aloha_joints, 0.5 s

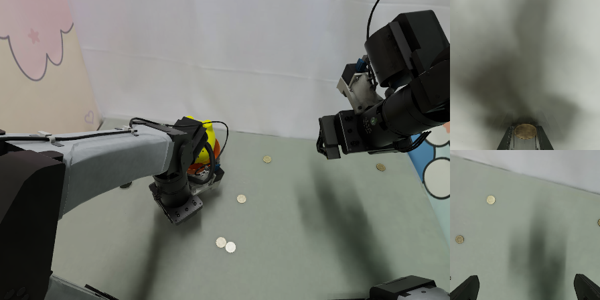R joints 12 71 69 -67 3 6, 264 -185 195, 36 3 -93, 8 -100 0, 88. L joints -24 93 49 -49 0 29, 216 134 15, -5 3 -100, -80 -60 2, 21. Camera 3 49 561, 57 -4 -82, -4 -100 1
[-0.421, 1.623, 0.847, -0.856, -0.008, 0.506, 0.23, 0.206, 1.237, 1.199, -1.164, 0.044, 0.108, 0.95]

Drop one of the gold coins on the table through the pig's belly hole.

[-0.395, 1.473, 1.302, -1.264, 0.007, 0.215, 0.12, 0.206, 1.237, 1.199, -1.164, 0.044, 0.108, 0.95]
